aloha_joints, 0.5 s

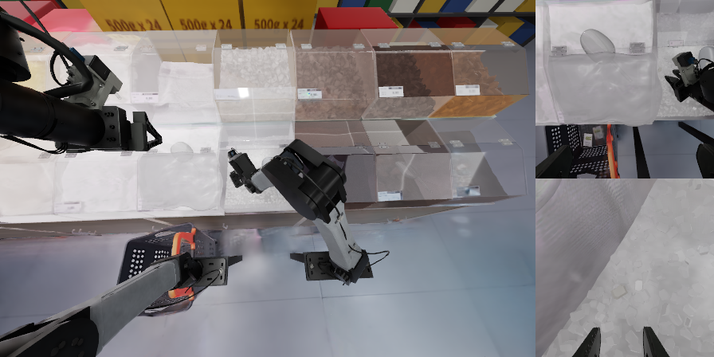R joints 44 133 67 18 2 11, 382 121 -58, 51 44 -74, 56 -83 -10, 34. L joints 12 77 98 -83 6 11, 277 270 315, 48 -1 -88, -1 -100 0, 92. Camera 52 -1 570, 43 -3 -90, -4 -100 1
[0.216, 1.341, 1.706, -1.451, 0.112, 0.194, 1.00, 0.760, 2.325, 1.174, 0.319, 0.038, 0.185, 0.37]

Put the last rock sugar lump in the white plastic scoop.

[0.216, 1.341, 1.706, -1.451, 0.112, 0.194, 1.00, 0.761, 2.493, 1.343, 0.333, 0.039, 0.186, 0.40]
